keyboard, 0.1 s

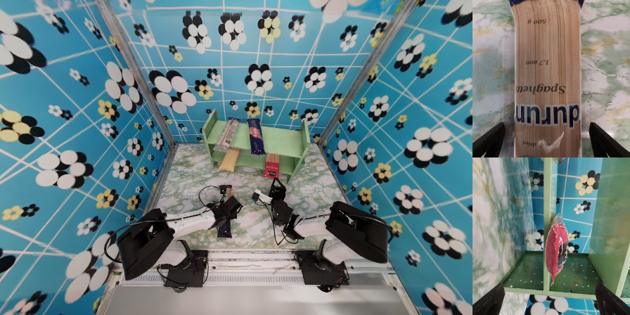R 192 656 351, 7 10 99, 1 -99 10, 92. L -70 772 267, 0 87 49, 100 -1 2, 86. Camera 794, -1 77 64, 100 1 0

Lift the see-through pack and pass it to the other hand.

L> x1
